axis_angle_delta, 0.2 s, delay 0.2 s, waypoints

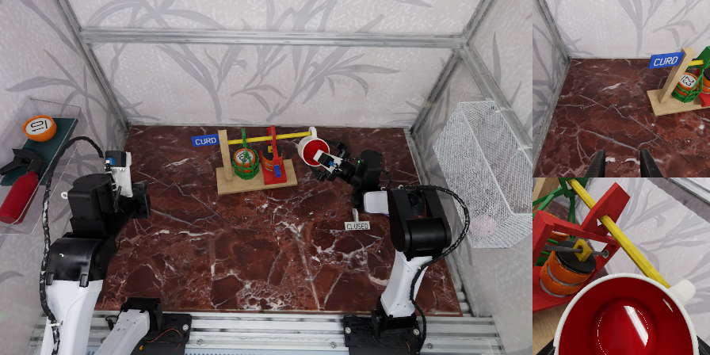R 484 -144 171, 67 74 -7, 60 -48 63, 85. L 246 302 334, 87 0 -49, 0 -100 0, 28. Camera -146 6 945, 57 0 -82, 2 -100 1

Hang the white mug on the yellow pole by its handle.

right position: -0.2 1.4 0.0; rotation: 0.11 0.16 -0.98 0.7; gripper: 6.8
left position: 0.1 0.0 0.0; rotation: -0.21 -0.31 -0.93 0.3; gripper: 2.8
